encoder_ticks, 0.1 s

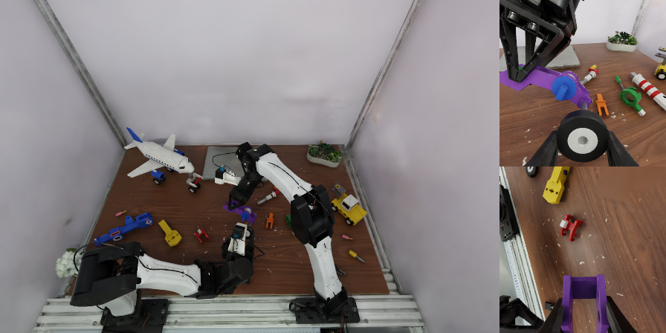R joints 30 124 113 -77 -36 -33, 316 -1 144, -27 51 -81, 83 -30 -47, 36. L joints -81 97 41 25 -57 -31, 205 -48 130, 91 -31 -27, -31 -95 7, 47. Camera -120 -53 896, 63 -1 -78, -1 -100 1
2392,3459,3336,1169,1634,1672,36,1131,3154,2518,2330,1395,1700,47

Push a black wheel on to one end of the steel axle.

2392,3459,3336,1169,1634,1672,22,1144,3170,2534,2373,1385,1713,34
